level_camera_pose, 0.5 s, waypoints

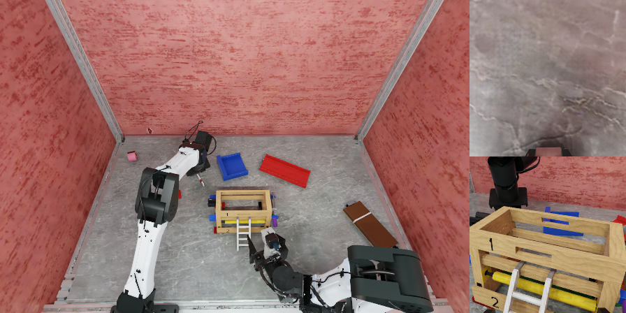R 84 757 306, -36 11 93, 93 -1 36, 66. L -165 870 643, -21 90 39, 88 0 48, 15. Camera 885, 1 77 64, 100 -1 0
R521689326464511593593499536066 L459717411479590539588500548015

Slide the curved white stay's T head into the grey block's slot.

R521687327465512593593499536032 L459716411479590539587500549000
